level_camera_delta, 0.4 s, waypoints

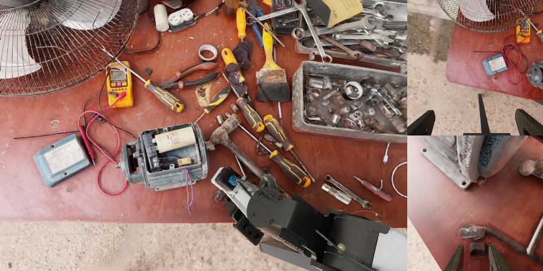R 114 550 41, -46 82 34, 60 0 80, 29. L -299 267 26, -9 90 44, 98 0 19, 92. Camera 573, 10 95 30, 99 -10 0

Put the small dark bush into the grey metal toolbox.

R500509499498501497499 L500500500500500500500
